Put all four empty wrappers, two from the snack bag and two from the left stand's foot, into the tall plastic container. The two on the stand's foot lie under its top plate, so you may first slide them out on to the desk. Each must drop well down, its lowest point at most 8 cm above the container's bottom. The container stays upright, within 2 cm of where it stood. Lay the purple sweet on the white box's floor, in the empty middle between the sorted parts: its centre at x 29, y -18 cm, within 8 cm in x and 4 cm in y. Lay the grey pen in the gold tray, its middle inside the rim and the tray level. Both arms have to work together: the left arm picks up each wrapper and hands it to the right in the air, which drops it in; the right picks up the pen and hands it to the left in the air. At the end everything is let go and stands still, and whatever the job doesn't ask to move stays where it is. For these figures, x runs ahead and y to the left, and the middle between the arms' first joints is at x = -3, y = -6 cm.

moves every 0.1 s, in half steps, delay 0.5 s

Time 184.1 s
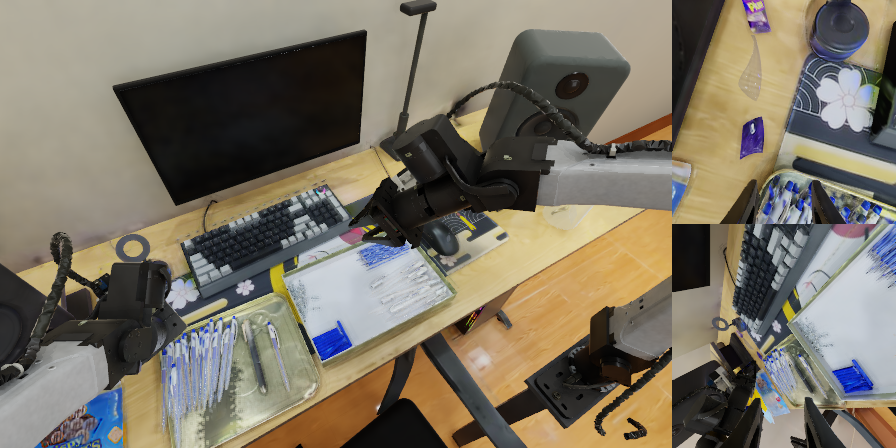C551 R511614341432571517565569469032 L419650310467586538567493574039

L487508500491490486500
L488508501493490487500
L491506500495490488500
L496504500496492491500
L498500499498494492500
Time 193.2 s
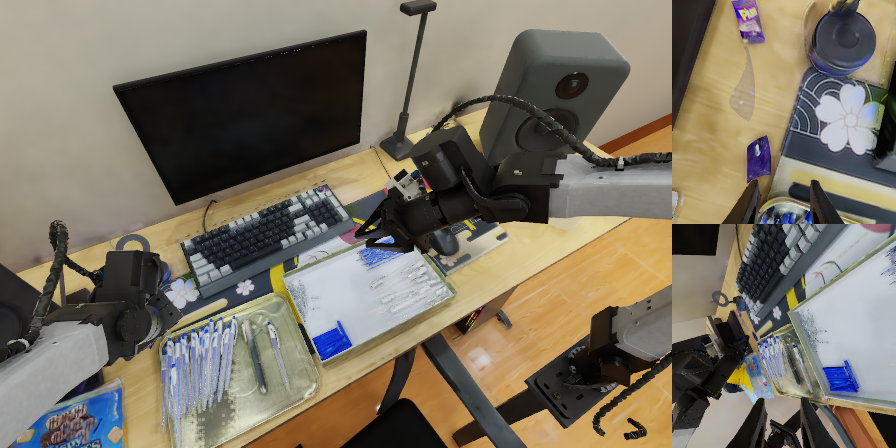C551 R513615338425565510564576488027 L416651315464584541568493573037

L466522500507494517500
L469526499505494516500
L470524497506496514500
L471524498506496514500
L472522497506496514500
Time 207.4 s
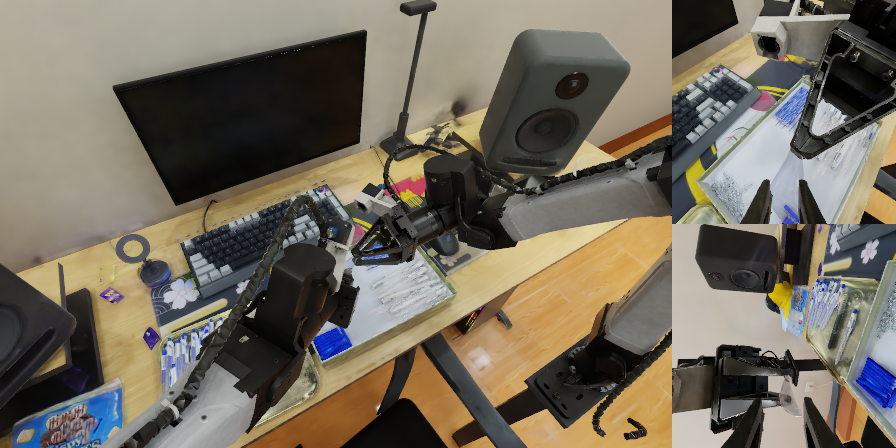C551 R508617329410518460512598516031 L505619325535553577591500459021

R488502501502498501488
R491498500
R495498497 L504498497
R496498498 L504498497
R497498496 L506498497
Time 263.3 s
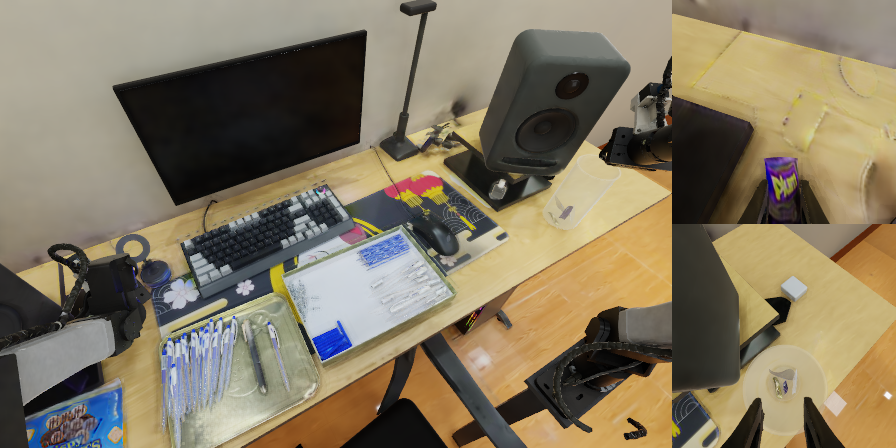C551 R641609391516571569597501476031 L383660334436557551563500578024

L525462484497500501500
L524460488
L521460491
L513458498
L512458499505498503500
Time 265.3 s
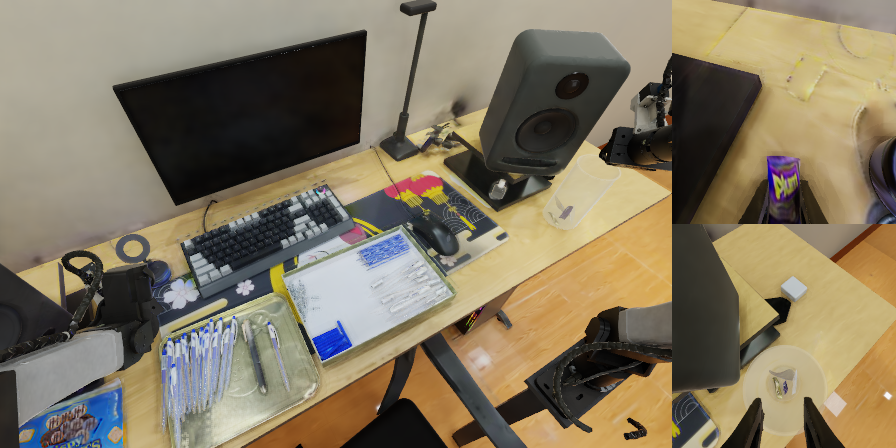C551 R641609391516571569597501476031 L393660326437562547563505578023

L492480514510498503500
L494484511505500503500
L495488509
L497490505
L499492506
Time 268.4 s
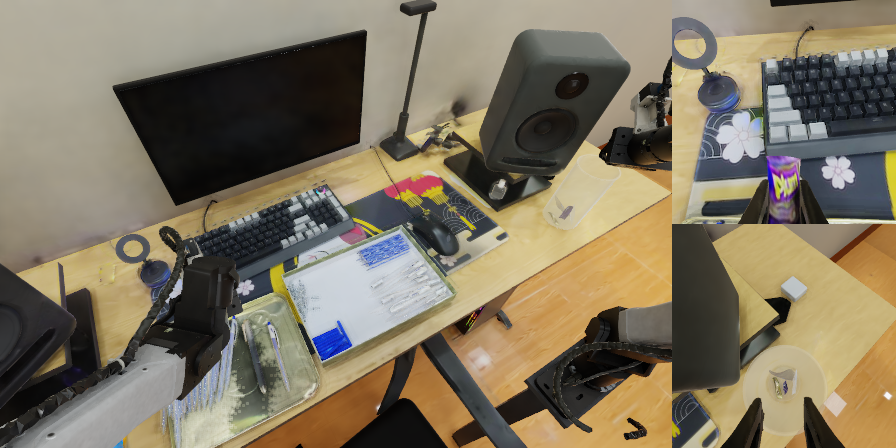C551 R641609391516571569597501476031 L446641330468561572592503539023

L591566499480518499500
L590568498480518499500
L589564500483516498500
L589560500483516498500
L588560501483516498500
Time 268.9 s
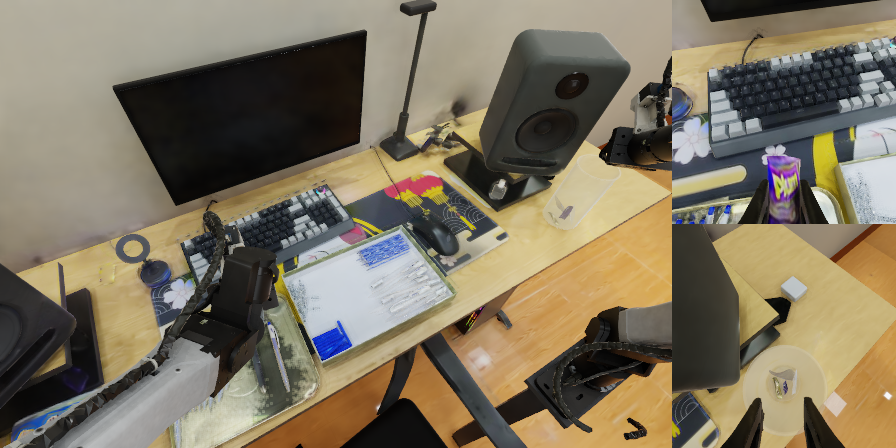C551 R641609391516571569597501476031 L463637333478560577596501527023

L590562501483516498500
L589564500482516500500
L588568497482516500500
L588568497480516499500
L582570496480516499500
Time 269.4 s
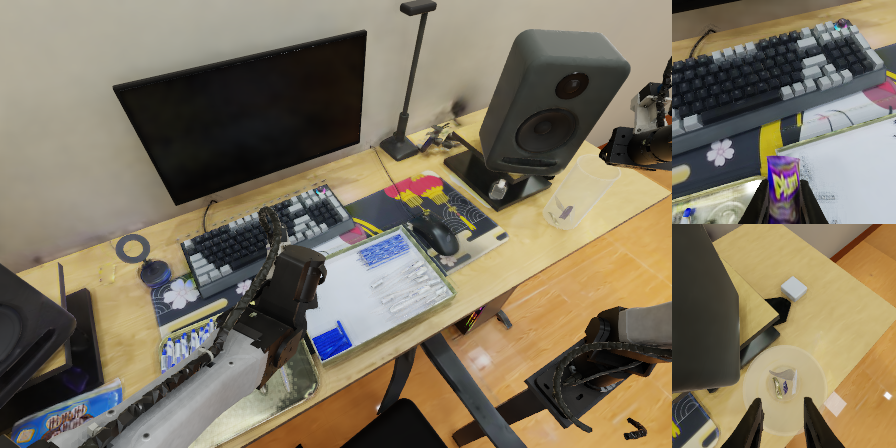C551 R641609391516571569597501476031 L483639335488562577599501515023

L558568493482510500500
L542576489481508501500
L535584489483508502500
L525580491483506502500
L515586490485504503500
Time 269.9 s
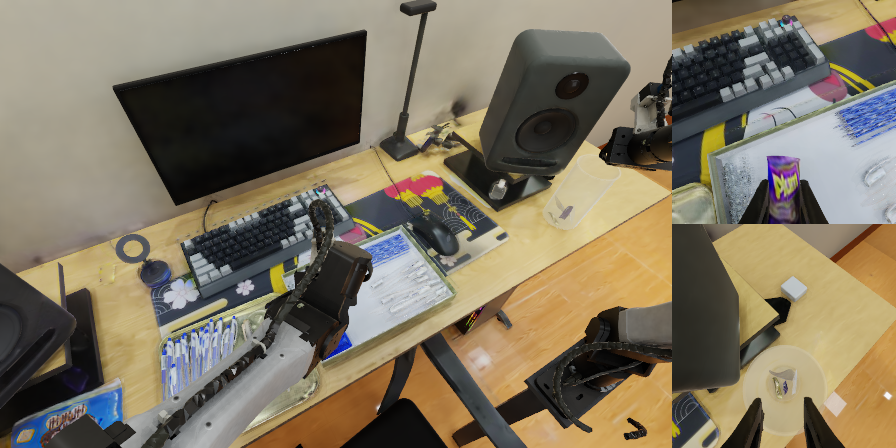C551 R641609391516571569597501476031 L500639338496563577600500505023

L508584489486504501500
L507584490488502501500
L507580490488502501500
L506582489488502501500
L505582487488502501500
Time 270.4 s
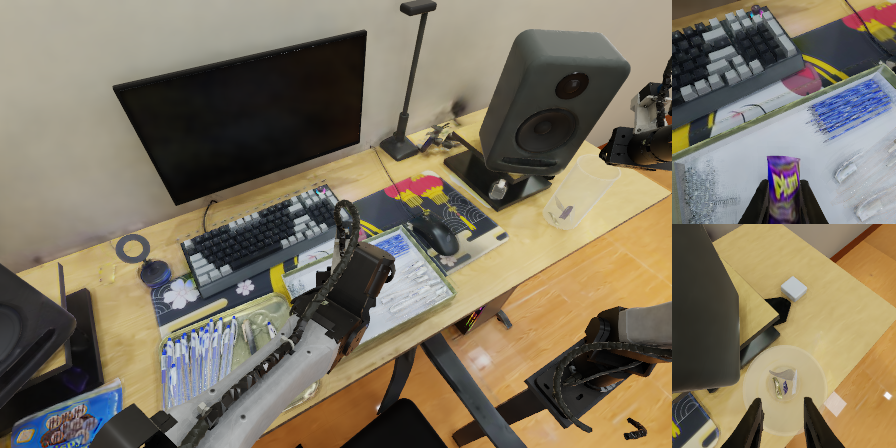C551 R641609391516571569597501476031 L506643338499565576600500501023

L505582487488502501500
L504582484487502502500
L502588483486502501500
L501590480485502503500
L499586481485502503500
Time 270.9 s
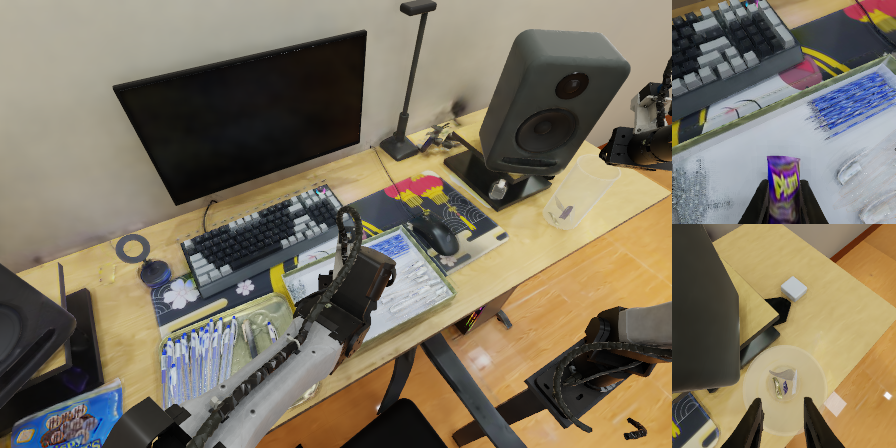C551 R641609391516571569597501476031 L507646339499565576600500501023

L499582481486502501500
L499576481486502501500
L499574481486502501500
L500572482486502501500
L499572481486502501500
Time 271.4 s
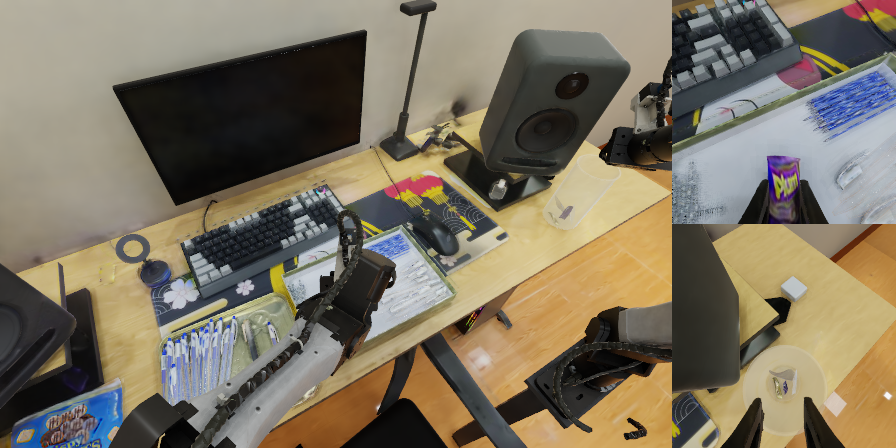C551 R641609391516571569597501476031 L507649339499565576600500501023

L498566483487502502500
L499546486490502502500
L502514496
L504494502
L502494501
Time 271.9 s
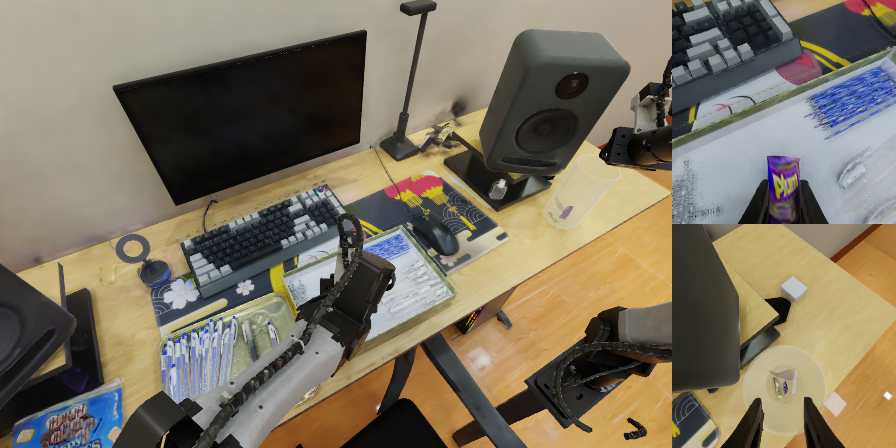C551 R641609391516571569597501476031 L507654338499567574600500501023

L502494501
L502494501
L502494501
L502494501
L502494501
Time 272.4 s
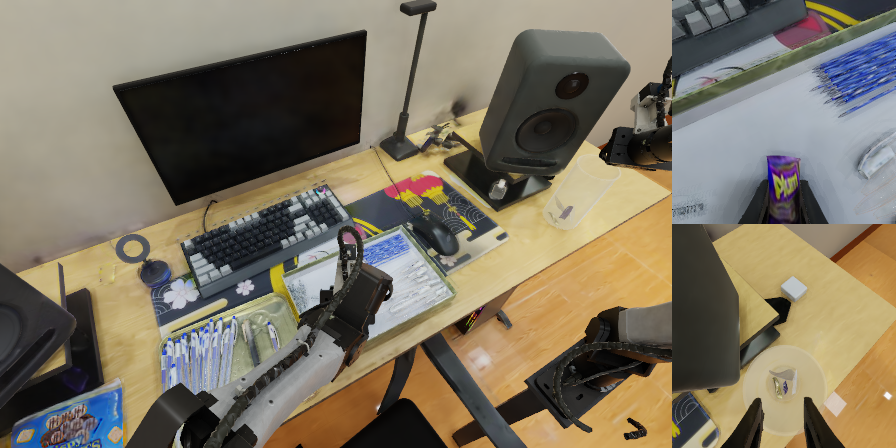C551 R641609391516571569597501476031 L507659337500570572600501500023

L502494501
L502494501
L500494500
L502494501502500501514
L500494500502500501514
L499494502502500501509
L499494502
L498494504
L499494502
L498496504
L499496502
L499494502
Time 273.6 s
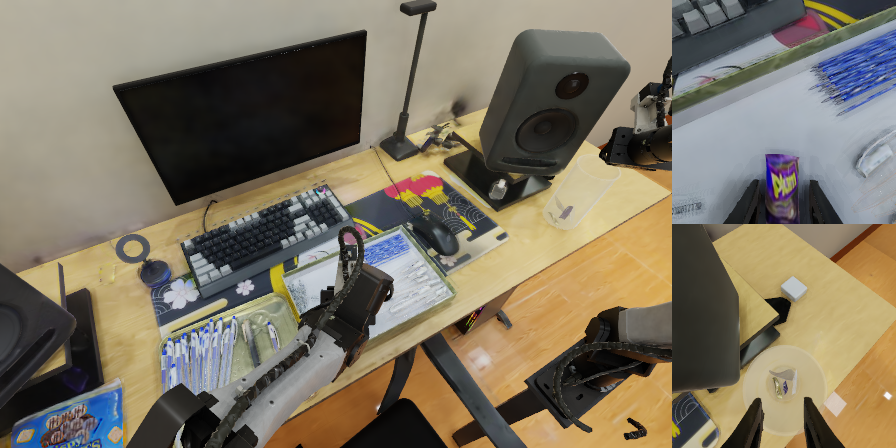C551 R641609391516571569597501476031 L507659337500570572600501500036

L498496504
L499486502
L499476502
L499466502
L498456504
L500442500
L500428496
L499414488
L500406482
L500418482
L500432484
L497458489
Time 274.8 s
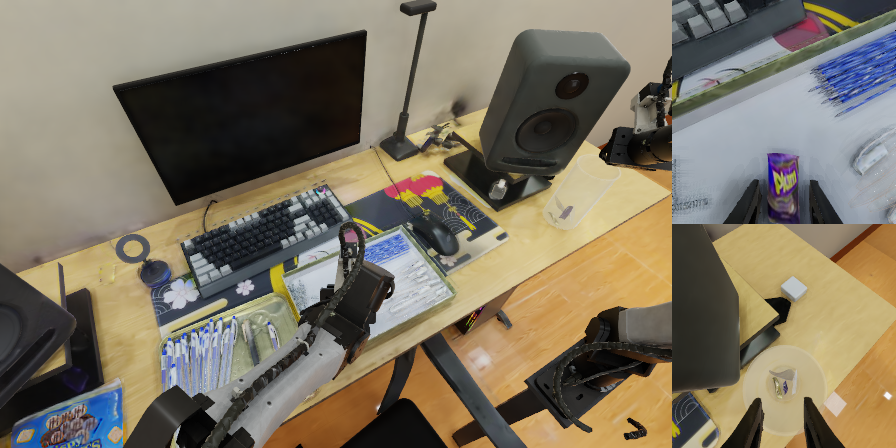C551 R641609391516571569597501476031 L507655336499570571600501500036

L495478493
L496486495
L496486498
L498484499
L498482499
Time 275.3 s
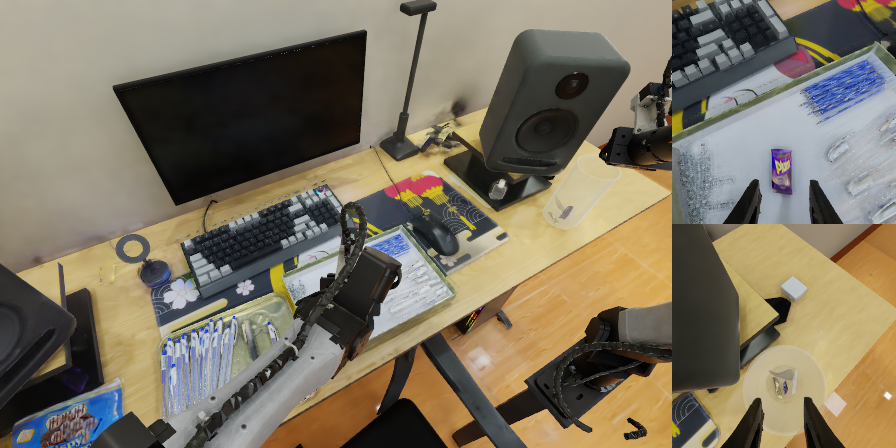C551 R641609391516571569597501476031 L508642334500569572600501499036

L500482500
L500484500
L502486501
L502494501
hold
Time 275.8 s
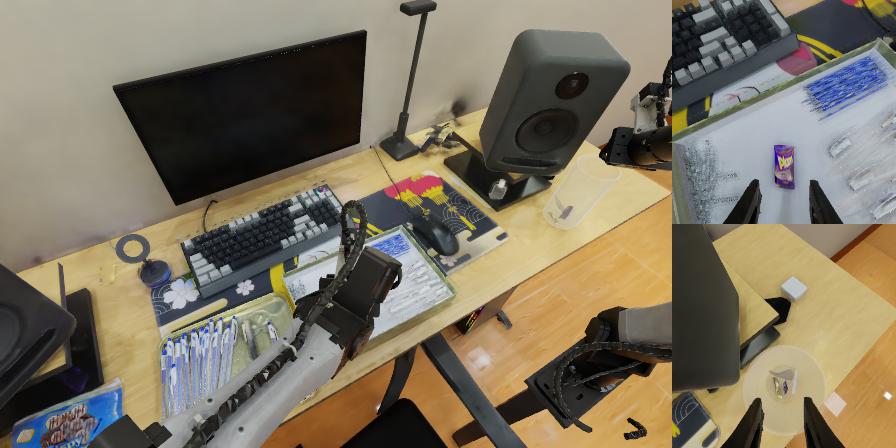C551 R641609391516571569597501476031 L507643333499570571600502499036

hold
hold
hold
hold
hold
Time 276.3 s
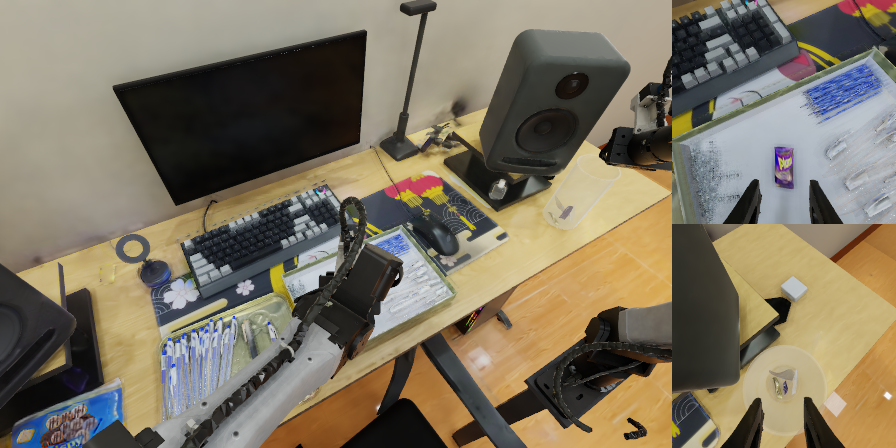C551 R641609391516571569597501476031 L508640333499569572600501500036

hold
hold
hold
hold
hold
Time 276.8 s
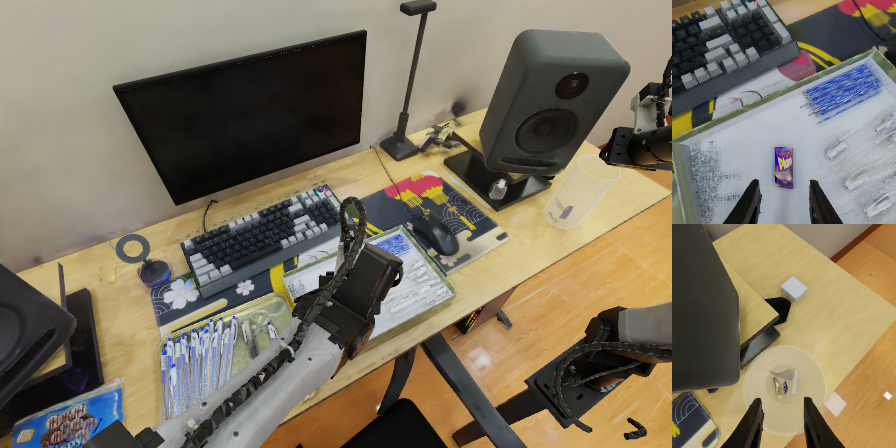C551 R641609391516571569597501476031 L508640333499569572600501500036

hold
hold
hold
hold
hold
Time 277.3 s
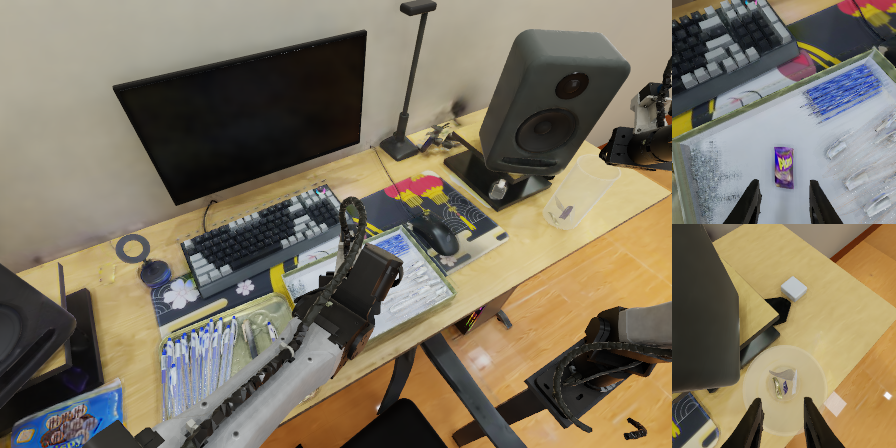C551 R641609391516571569597501476031 L508640333499569572600501500036

done
